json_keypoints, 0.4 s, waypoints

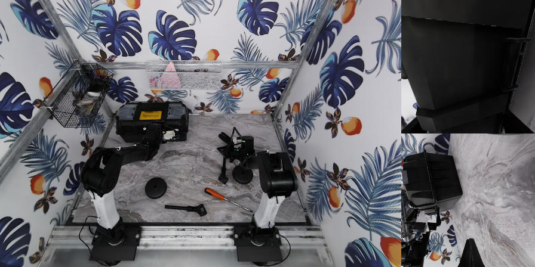R 415 -163 81, 54 73 -42, -27 -33 -91, 0. L 520 163 141, 93 -1 -36, -36 1 -93, 87. Camera -125 -60 894, 63 0 -78, 0 -100 0
{"right": {"points": [351.1, -250.4, 131.2, 418.1, -159.5, 89.6, 412.8, -166.0, 71.5]}, "left": {"points": [408.2, 163.8, 184.9, 500.8, 163.4, 91.8, 539.3, 162.2, 191.2]}}

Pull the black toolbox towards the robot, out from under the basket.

{"right": {"points": [350.8, -250.8, 130.6, 417.9, -159.6, 89.4, 412.6, -166.1, 71.2]}, "left": {"points": [342.8, 164.2, 189.2, 431.5, 133.3, 101.9, 462.7, 118.9, 185.4]}}
